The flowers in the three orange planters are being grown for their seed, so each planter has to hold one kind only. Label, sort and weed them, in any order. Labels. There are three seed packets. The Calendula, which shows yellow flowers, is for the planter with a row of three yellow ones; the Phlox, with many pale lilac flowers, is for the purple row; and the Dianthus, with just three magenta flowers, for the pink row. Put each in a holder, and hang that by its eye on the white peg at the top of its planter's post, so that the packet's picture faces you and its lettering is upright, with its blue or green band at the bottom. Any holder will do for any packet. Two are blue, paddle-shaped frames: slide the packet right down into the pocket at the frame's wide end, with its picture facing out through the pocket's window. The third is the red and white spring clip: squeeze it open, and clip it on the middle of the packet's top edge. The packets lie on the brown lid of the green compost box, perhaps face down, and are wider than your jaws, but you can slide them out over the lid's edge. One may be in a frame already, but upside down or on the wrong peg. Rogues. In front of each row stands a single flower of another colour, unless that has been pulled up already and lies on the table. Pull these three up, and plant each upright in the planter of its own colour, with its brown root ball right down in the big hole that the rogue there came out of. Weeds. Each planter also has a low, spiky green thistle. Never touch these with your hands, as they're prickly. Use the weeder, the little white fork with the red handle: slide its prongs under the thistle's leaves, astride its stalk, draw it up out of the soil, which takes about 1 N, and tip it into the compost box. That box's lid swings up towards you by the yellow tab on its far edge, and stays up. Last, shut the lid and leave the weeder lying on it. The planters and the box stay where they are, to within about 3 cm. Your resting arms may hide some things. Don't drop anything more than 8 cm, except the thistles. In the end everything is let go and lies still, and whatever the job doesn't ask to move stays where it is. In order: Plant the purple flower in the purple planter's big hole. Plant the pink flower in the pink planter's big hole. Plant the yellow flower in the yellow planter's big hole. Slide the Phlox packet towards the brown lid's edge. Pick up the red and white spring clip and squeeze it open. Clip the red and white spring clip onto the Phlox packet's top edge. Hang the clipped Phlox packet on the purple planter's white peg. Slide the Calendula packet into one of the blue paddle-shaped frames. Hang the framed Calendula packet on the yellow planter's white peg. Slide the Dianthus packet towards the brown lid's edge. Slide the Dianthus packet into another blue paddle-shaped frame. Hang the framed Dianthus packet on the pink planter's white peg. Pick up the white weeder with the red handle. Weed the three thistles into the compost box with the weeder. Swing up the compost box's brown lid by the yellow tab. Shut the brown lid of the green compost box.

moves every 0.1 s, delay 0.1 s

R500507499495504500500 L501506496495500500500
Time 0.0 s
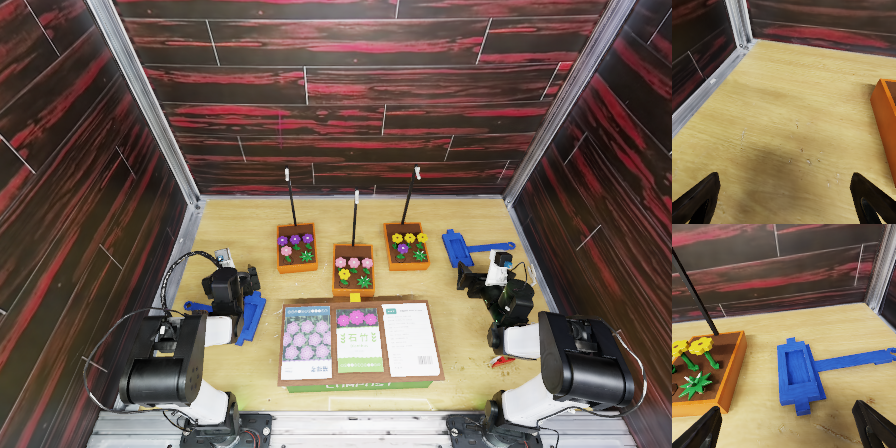C551 R602702374493523597599511504095 L431712375476543587596500527096

R501513498491508500500 L502513493489499500500
R490513500487508499486 L505513491485500500494
R480508503485507498486 L508506493484500500494
R471499508486504497479 L511496496486500500491
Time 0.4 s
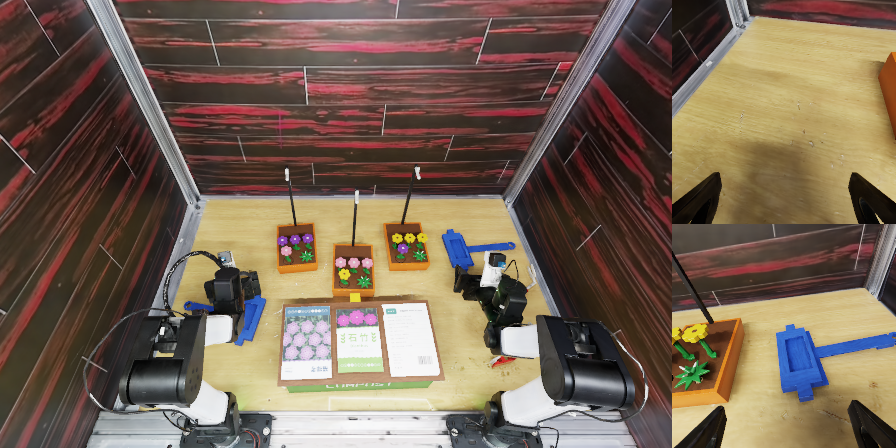C551 R599706373496532595599510501086 L432716372477553582597503526092

R468497509487502496486 L513493497486501500494
R475500506488502496492 L511495495488500500500
R475501505488502496482 L513494495488501499491
R473496506489502496482 L516492496488502498491
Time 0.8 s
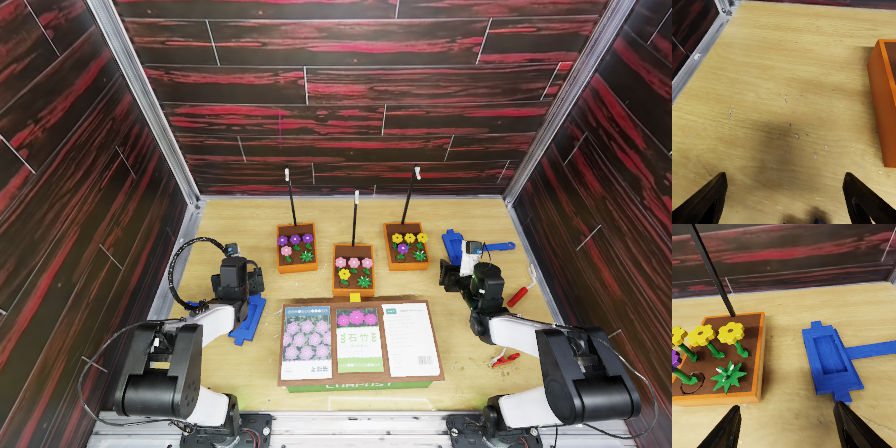C551 R586704377495541591600506503064 L436714372479562576597506523083

R471491508491501497490 L518487499489503497495
R469489509492502497493 L523483502490504496486
R470491509492502496494 L528482502490505495486
R469494509492502496500 L531483502489506494492
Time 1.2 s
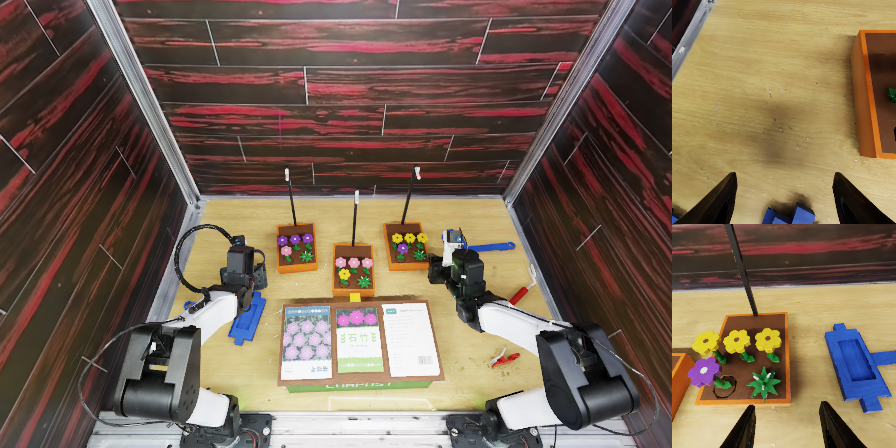C551 R575700380493547588600504506046 L442710374483570570598506518067

R468498510494501496500 L531484503488507494484
R468499512496501496500 L530487502487507495485
R466499514498500497500 L532490502485508496492
R470503516500499498500 L533489502484508496495
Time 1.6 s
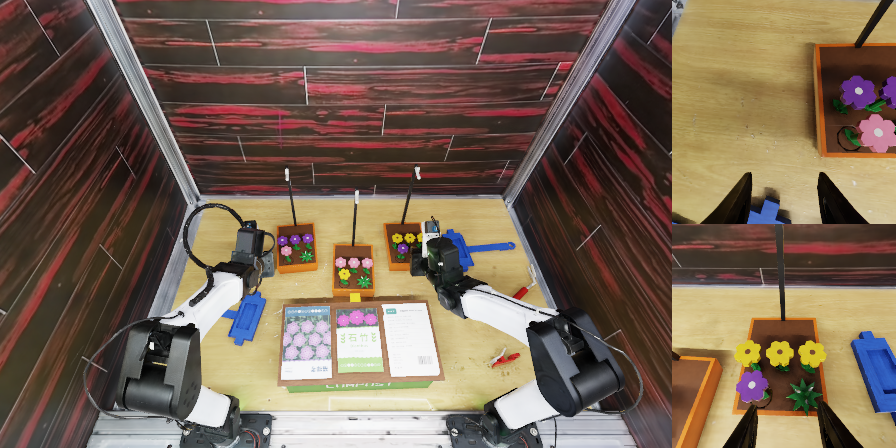C551 R562698384492551586600501509045 L452702377492575566599502510049

R475508516502498500500 L534485503483507497495
R487510512 L530485503484505497500
R493505510 L527488501484503498500
R496495508504501501500 L519500502488502498500
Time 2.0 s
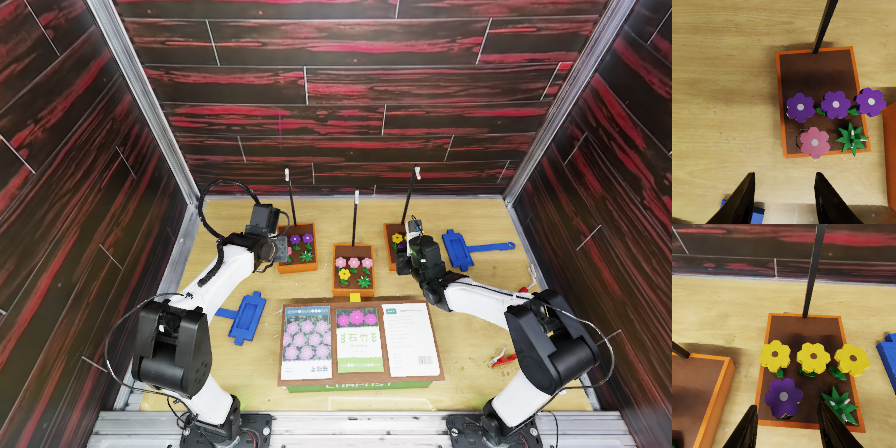C551 R555703387490554584599499512045 L463694383500583556600499502045

R497491507504501501500 L514509504492501499500
R497492506503501501500 L510514505495501499500
R497493506503501501500 L510510509
R497493506503501501500 L509503510
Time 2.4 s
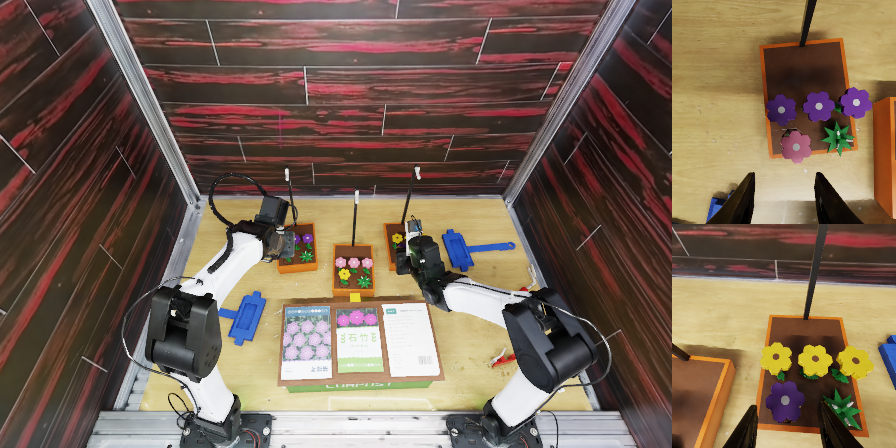C551 R555703388490552585599499512045 L466697384501586551600499501045

R497493506503501501500 L508501510
R498494505 L506503507
R499496503 L505506506
R500498501 L505507507
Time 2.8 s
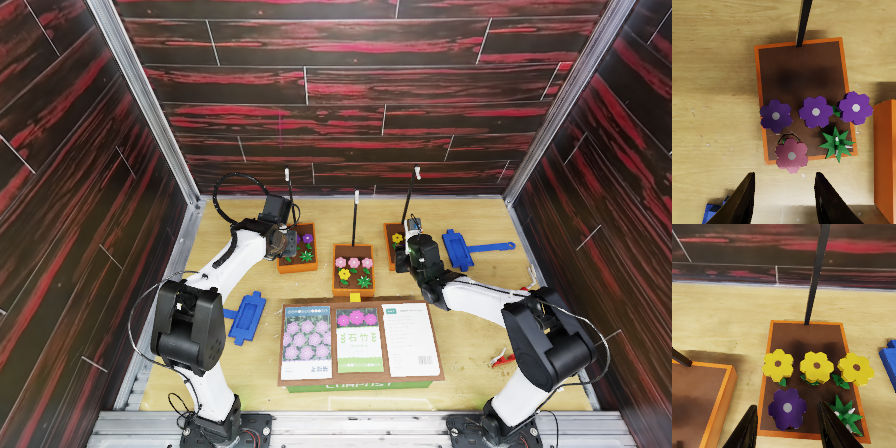C551 R554701389490551586599500512045 L467699386501587550600499500045

L505508506
L505509504
L504508503
L504507501
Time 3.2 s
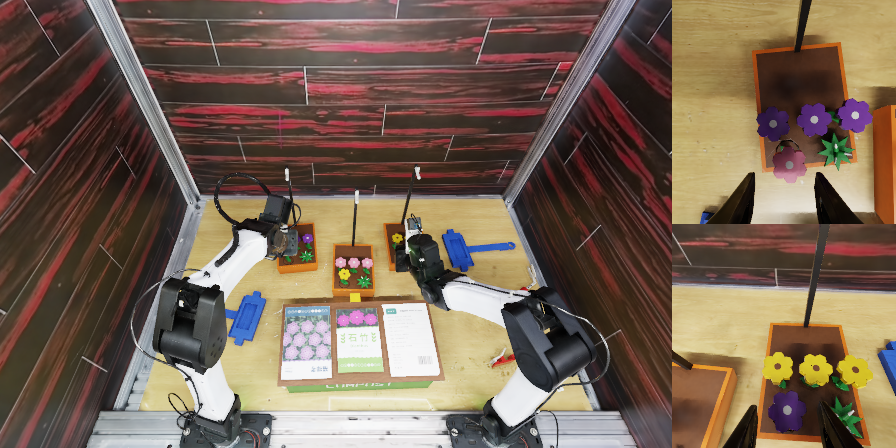C551 R554701389490550586599500511045 L468699387501586551600498500045

L503507500
L503507500
L503507499
L503506499
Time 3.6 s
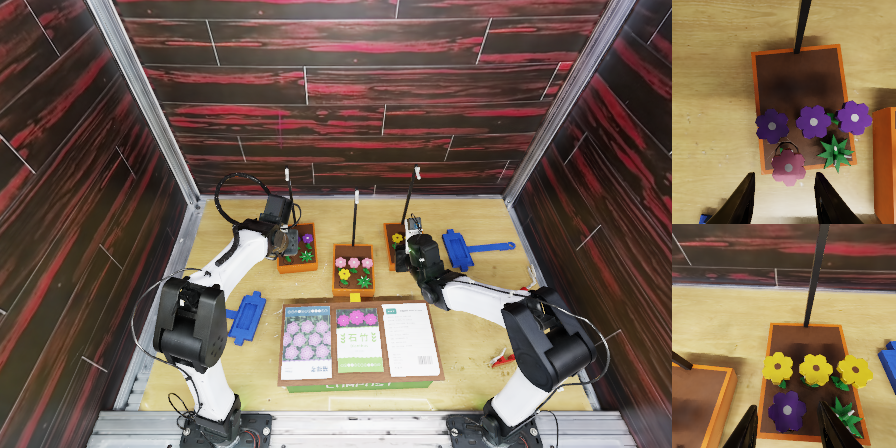C551 R554701389490550586599500511045 L468700388501586552600498500045

L502504499
hold
hold
hold
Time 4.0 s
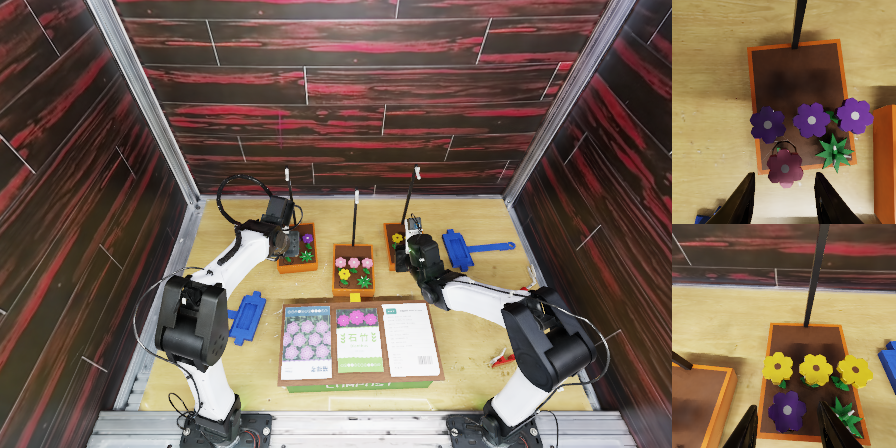C551 R554701389490550586599500511045 L469701387502586551600498500045

R499507502 L500506501
R499511504 L500511502
R499514505 L500515502
R500509504 L500511502
R500505503 L500507503
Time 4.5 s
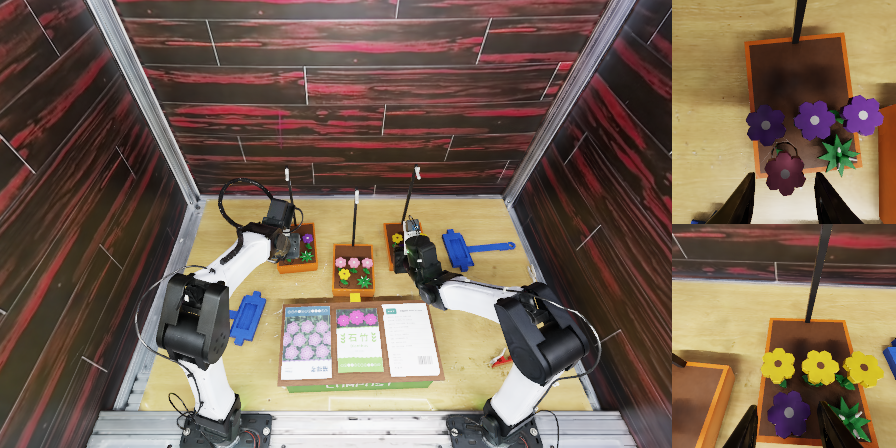C551 R554705390491551585599499511045 L469706387501587550600498500045

R501504503 L500504504
R501507504 L500506504502500501500
R501510503 L500509503
R501511503 L500509503
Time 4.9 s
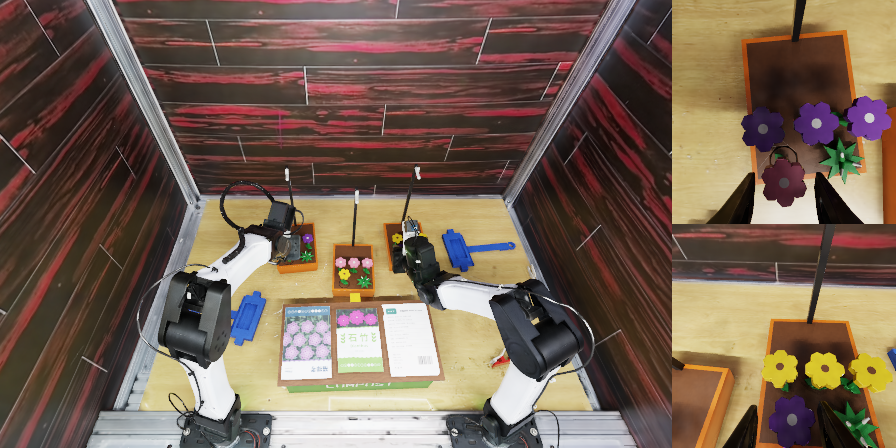C551 R553707391490550586599500511045 L469707388502586551600498500045

R501507502 L499506503
R502504501 L499502503
R502502500 L498500502
R501502499 L498499502
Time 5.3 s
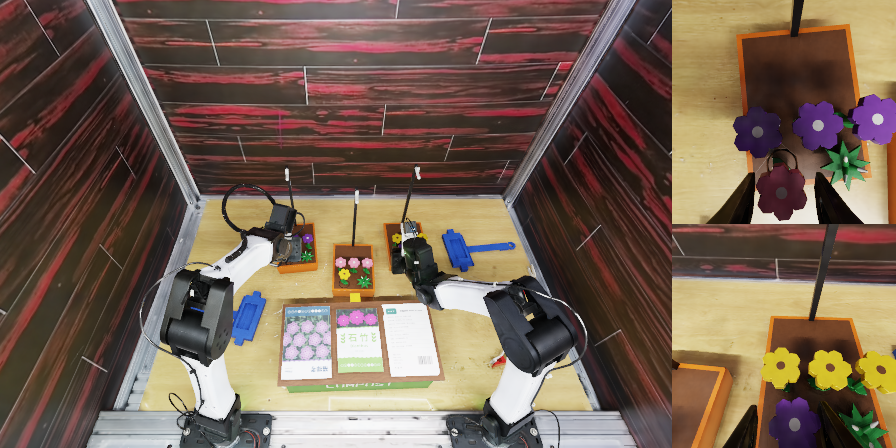C551 R553708392490550586599500511045 L469709388502586551600498500045

R501503499 L498500501
R502503499 L498500501
R502503499 L498500500
R501504498 L498500500
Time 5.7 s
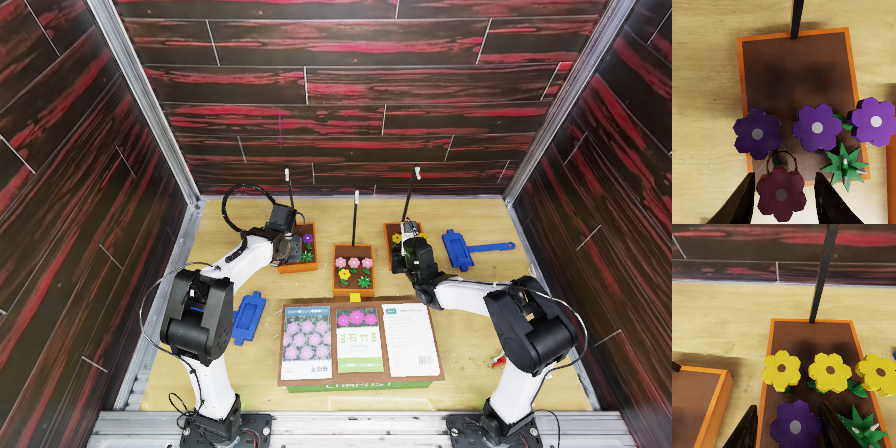C551 R553708392490549586599500511045 L469709389502586551600498500045

R502504498
R502504498
R502503499
hold
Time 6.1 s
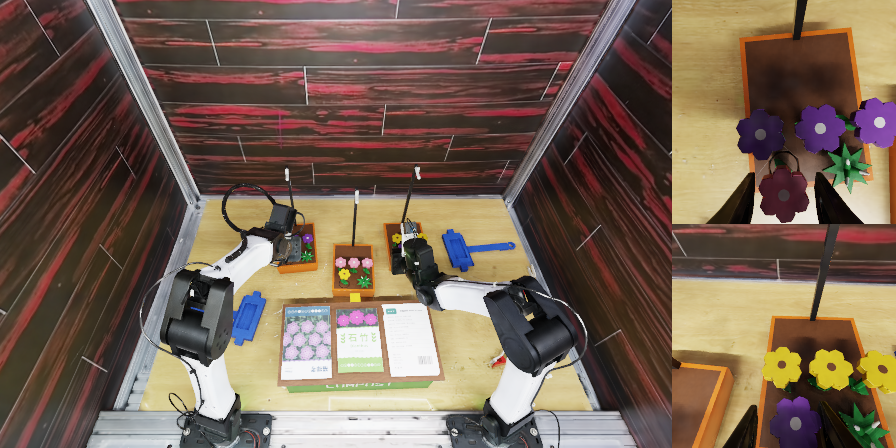C551 R553708392490550586599500512045 L469709389501586551600499501045

hold
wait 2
R500500500500500499472 L500500500500500500471
R500500500500500499472 L500500500500500500471
R500500500500500499484 L500500500500500500485
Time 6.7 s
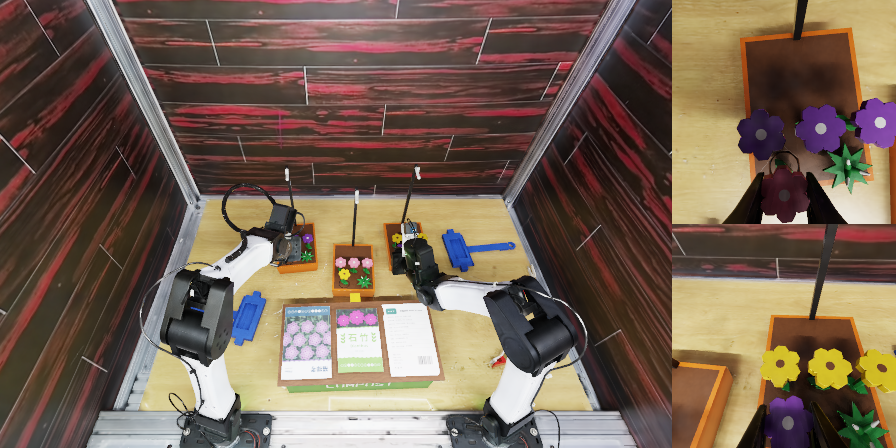C551 R553709392490550586599500512032 L469709389501586551600499501031

R500500500500500499485 L500500500500500500486
R500500500500500499485 L500500500500500500486
L500500500500500500486
hold
hold
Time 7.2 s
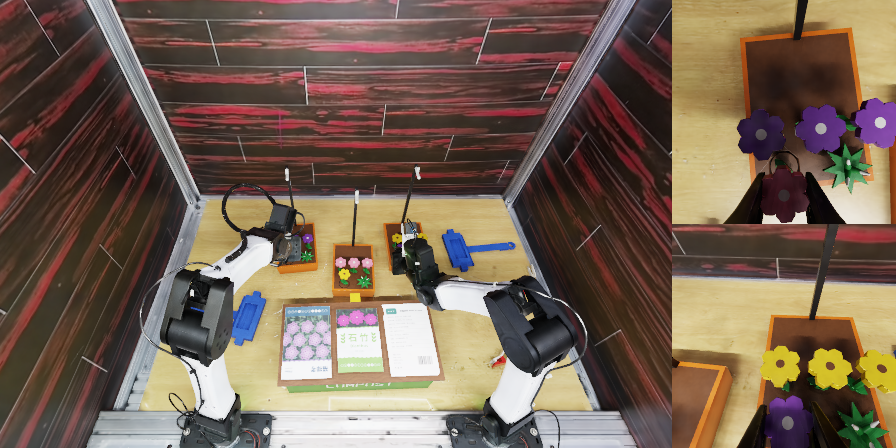C551 R553709392490550586599500512032 L469709389501586551600499501030

L500500499
hold
R501499497498501499490 L499498496498500500490
R502498495496501498490 L498495492496500501490
R503492495496501498490 L498489491495500501490
R505487495495501498490 L497482491495500501490
R505480494496501498490 L497476490495500501490
R504473493496501498490 L497472488495500501490
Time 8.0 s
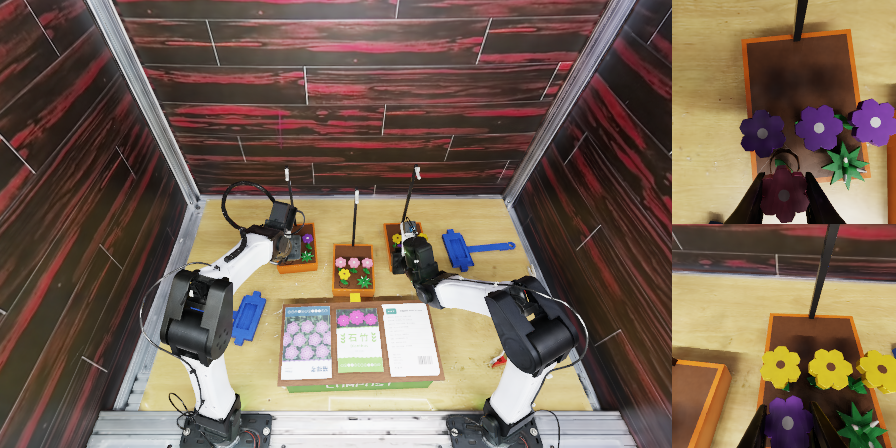C551 R553708391491553584599499512032 L469707389500586550600499501030

R503465492497503499490 L494466485496498500490
R504460491497505500490 L490459482497497499490
R497457486498507500490 L479458480502494498490
R489456480499508500490 L468458480505491497490
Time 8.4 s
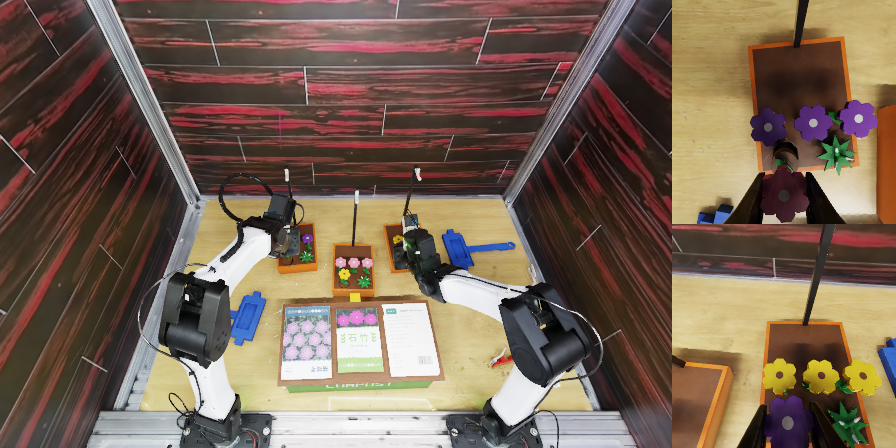C551 R554701390493556583599497510031 L468700387500588548600500501030

R487464481500507501490 L471466486507491496490
R481467484502504501490 L464477492504491498490
R479467487503502500490 L463487496501491500490
R472464488504500500490 L457491498500491501490
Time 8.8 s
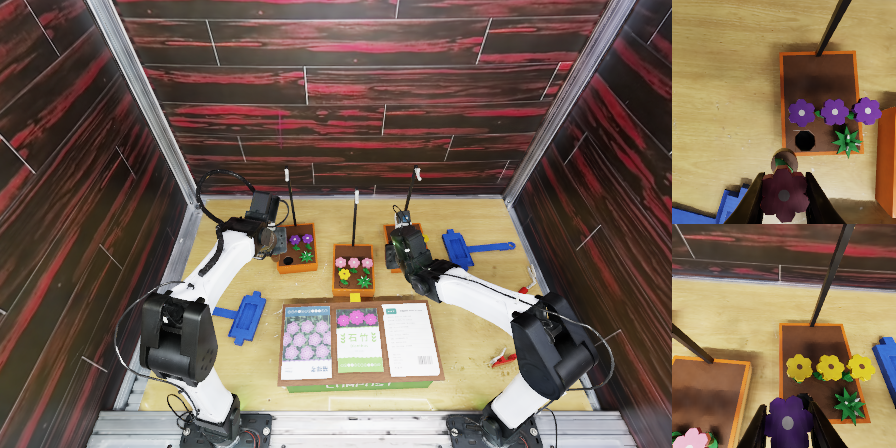C551 R547693385497557582599494508031 L458692384497585552600498510030

R478467491505500501490 L468491497500494501490
R476471493504500502490 L467490501500494501490
R474476494503500502490 L465490505501493501490
R466473495504499503490 L456489510501491501490
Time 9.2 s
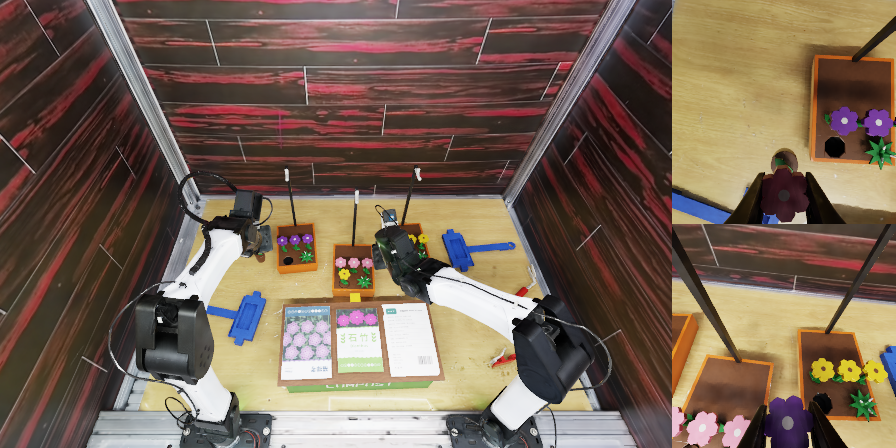C551 R538687383494554584599492512031 L449693384492586550599499517030

R470480496503499503490 L463488511501492501490
R470487496501499503490 L468488514501493500490
R469490497 L471488514501492499490
R461489498500500504490 L468487516502491499490
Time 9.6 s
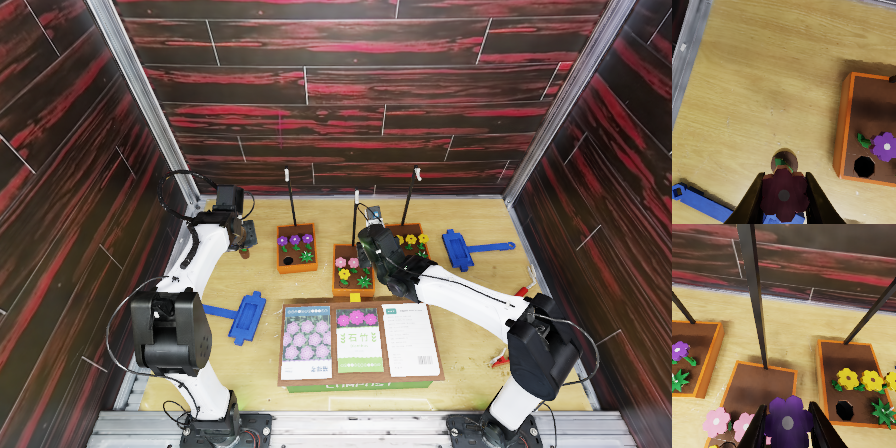C551 R527682382490552585598493516031 L438692387487586549597500525030

R469490497501500504490 L473488511502492499490
R470493497500501504490 L483489506501495499490
R470495500499502504490 L491490503501497498490
R461495502499502504490 L493490503501497498490
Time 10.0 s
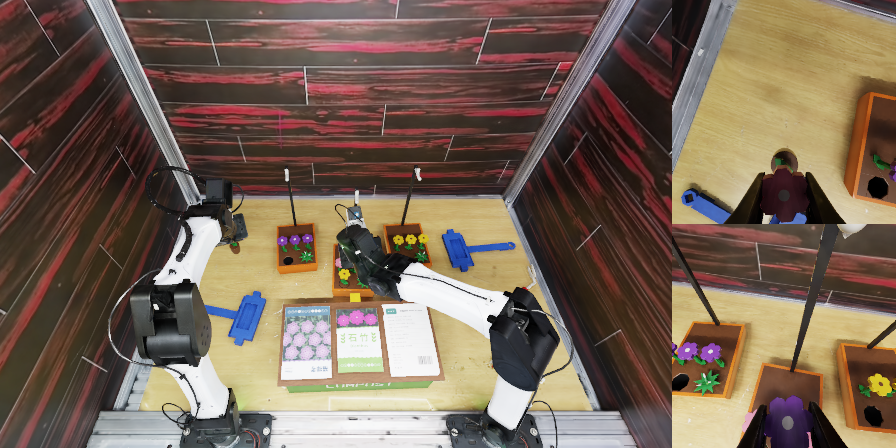C551 R514681382487552585598495518031 L431691390484586548595500531030

R471496499499502503490 L493491503501497498490
R471499499498502502490 L494492502501497498490
R471501502498502502490 L495492502502497499490
R463501506498502502490 L495491502502498499490
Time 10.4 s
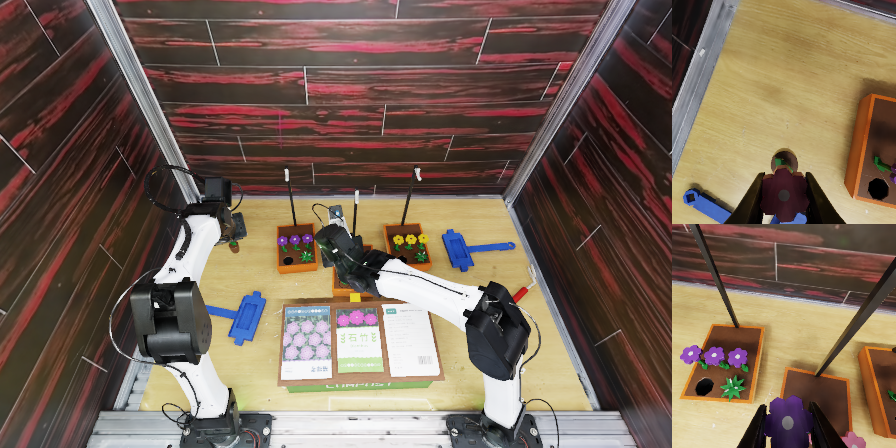C551 R504682382485553584598496520031 L431691391484586548595500532030

R473503502 L495491502502498499490
R473504501 L496491502502498499490
R472505503498502499490 L498494501
R464504508 L500498500
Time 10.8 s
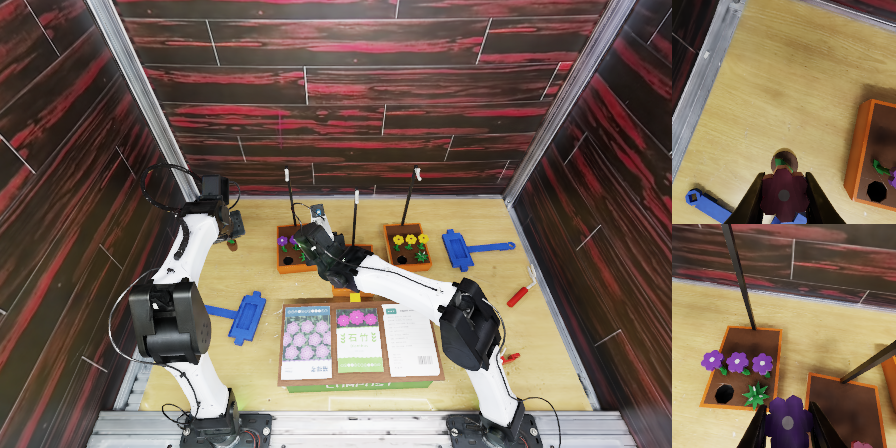C551 R493685385485554583598496520031 L430689391483586549594499534030

R461510507499501499490
R463515505
R467516504499501499490
R481510501
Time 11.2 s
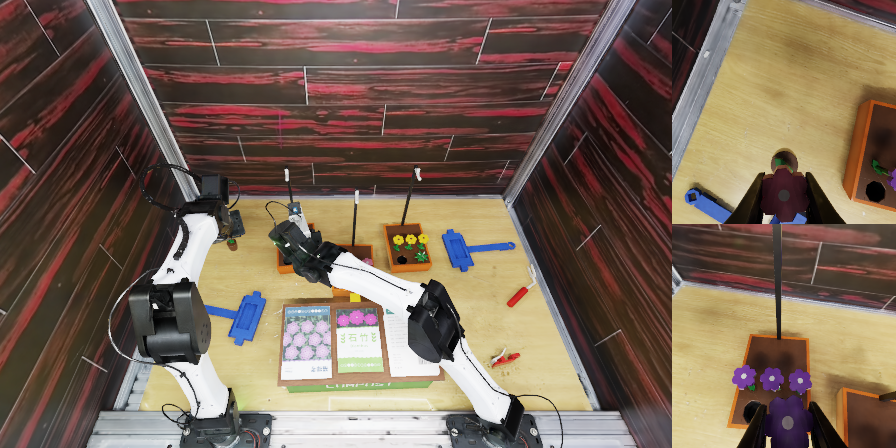C551 R478688389483553583598497522031 L430689391483586548594499534030

R487510499500501500490
R488508500501501502490
R485506502502501505490
R484506502503501505490
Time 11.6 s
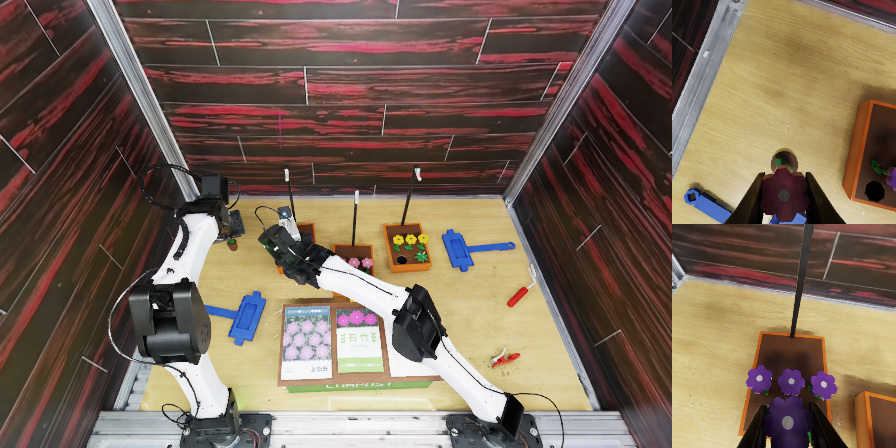C551 R473693390483554583597496523031 L430689391484586549594499534030

R485504501503501505490
R486499501503501506490
R490497501503501506490
R493497500502501505490
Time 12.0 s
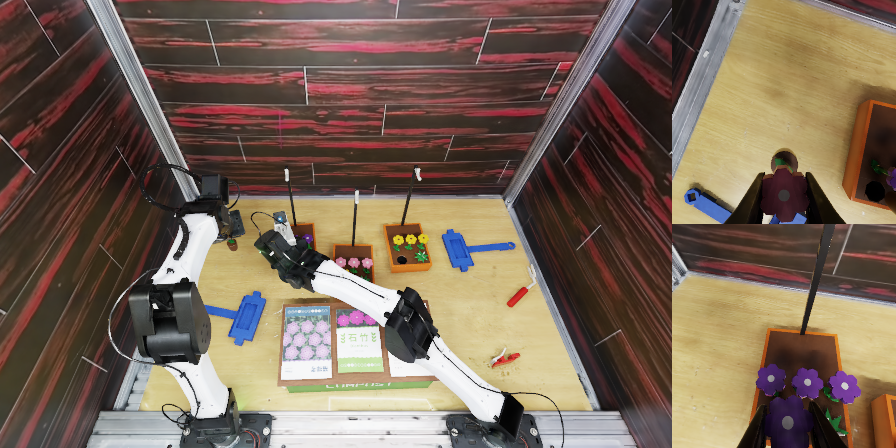C551 R470698390482553583597496523031 L430689391484586549594499534030

R495499500502502504490
R496504499501502503490
R496506499501501503490
R497506498
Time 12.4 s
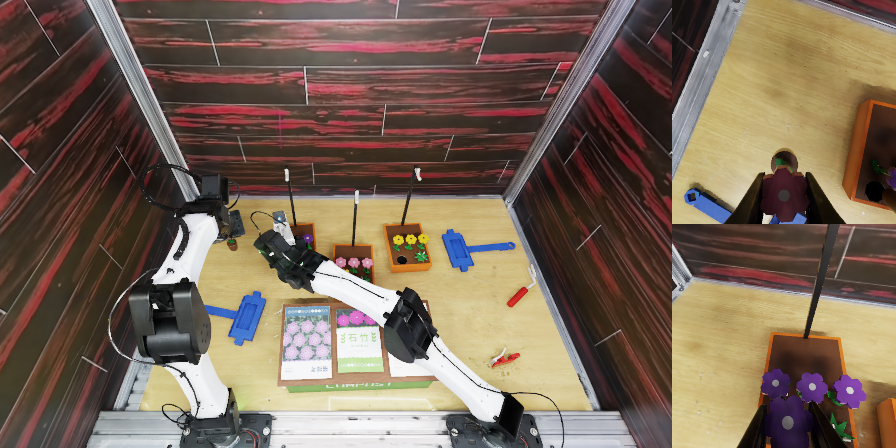C551 R469697391481551584597498523031 L430689391484586549594499534030

R497505498
R497497498501501503490
R496491499502501504490
R497492498501501504490
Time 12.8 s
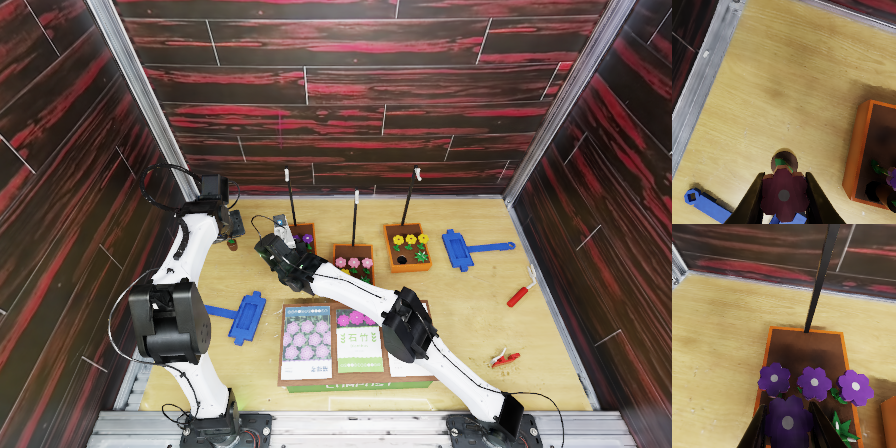C551 R469701391481552583597497523031 L430689391484586549594499534030

R497492498501501503490
R498493498501501503490
R498493498
R499494500
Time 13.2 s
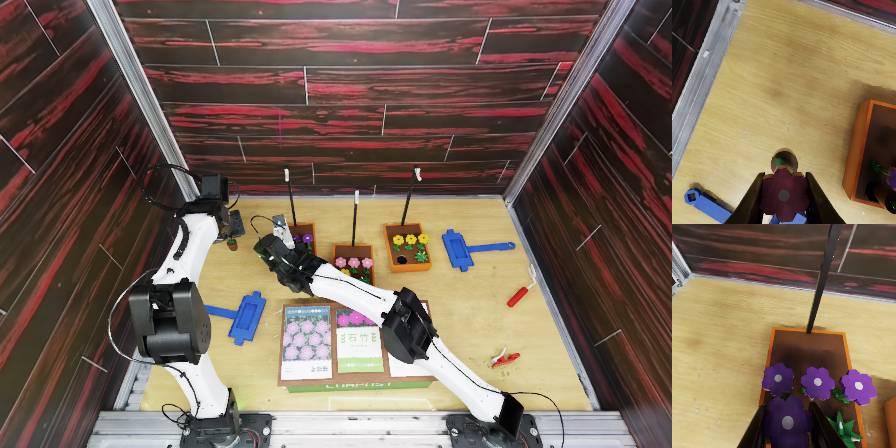C551 R468700390481551584597499523031 L430689391484586549594499534030

R501494501
R501495501
R501495501
R501495501
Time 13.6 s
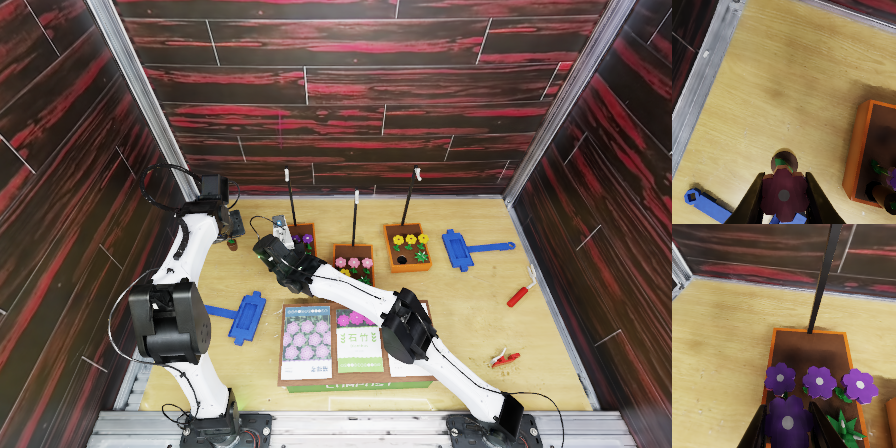C551 R468700390481551584597500523031 L430689391484586549594499534030

R501496501
R501496501
R501496501
R501496500
R501496500
R501497500
R501497500
R500497500
R500496500
R500496500
R500496500
R500496500
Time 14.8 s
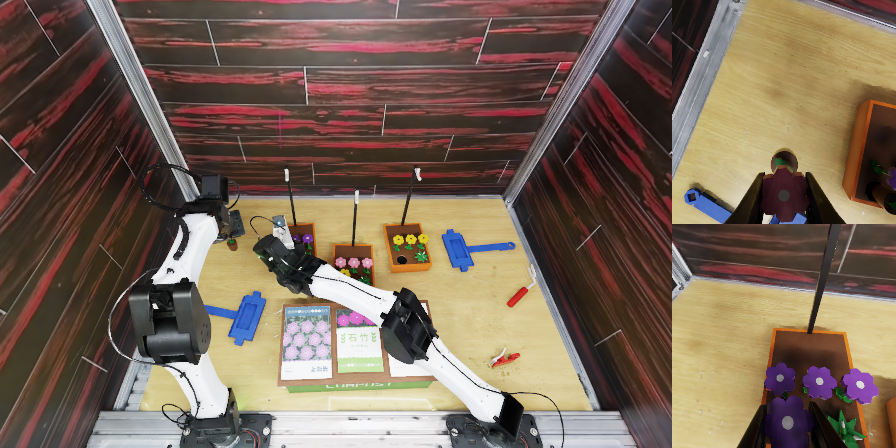C551 R468700390481551584597500523031 L430689391484586549594499534030

R500497500
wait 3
R500503500
R500506500
R501509499501501500490
R501509499
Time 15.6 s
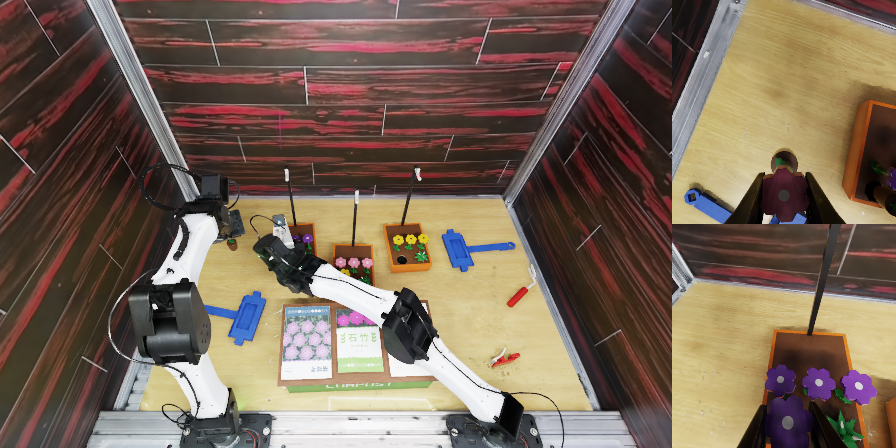C551 R468699390480550584597500523031 L430689391484586549594499534030

R500510500
R499508501
R499510501
R500512500
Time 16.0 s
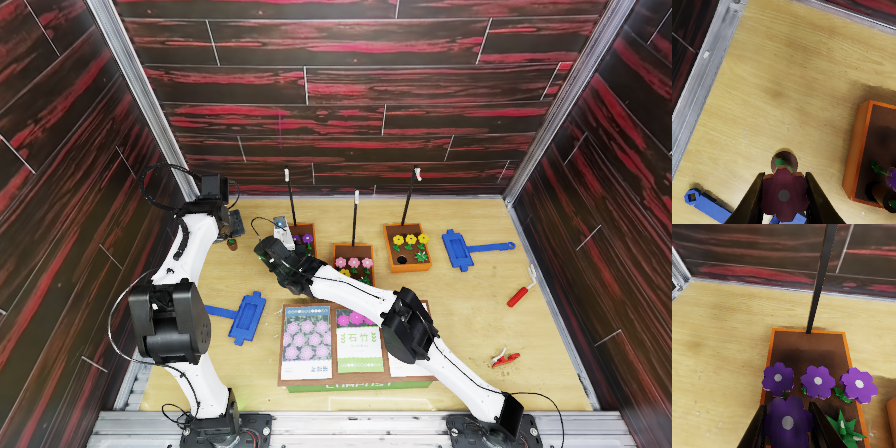C551 R468701390481550585598500522031 L430689391484586549594499534030

R500512500
R500515499
R500518499
R500518499
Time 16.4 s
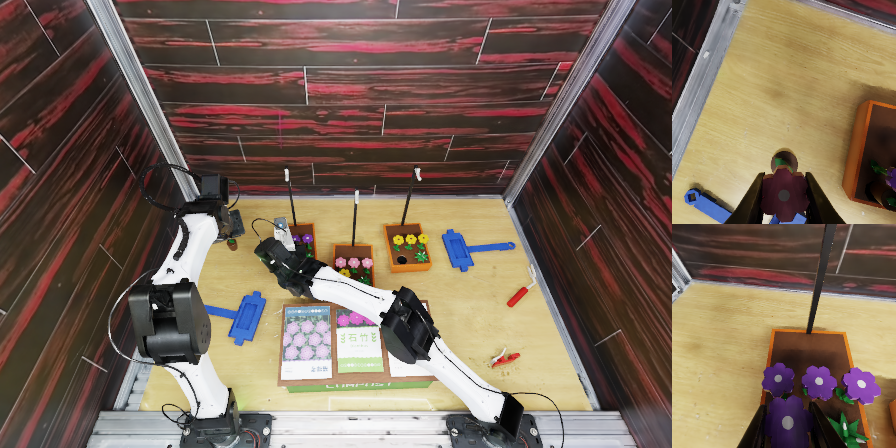C551 R468701390481549585598501521031 L430689391484586549594499534030

R500521499
R499524499
R499527499
R499527499497499498490
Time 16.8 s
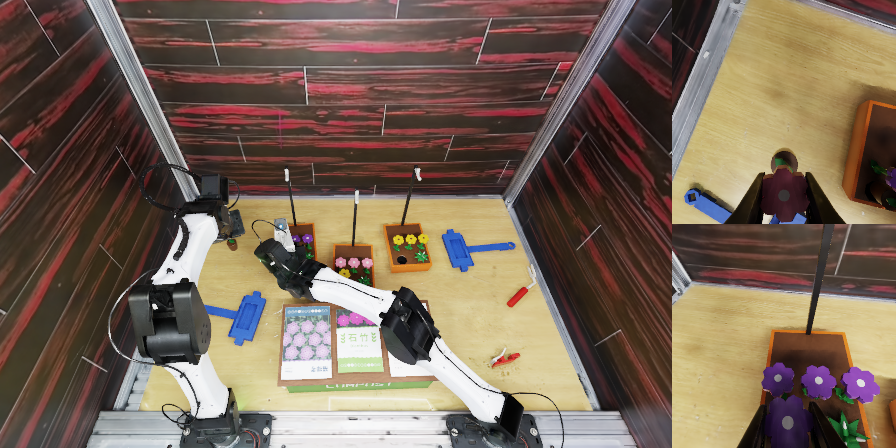C551 R468701390481547586598501521031 L430689391484586549594499534030

R498527499497499498490
R498527498496498498490
R498527498496498498490
R498527498496498498490
R497527497497498498490
R497526497497498498490
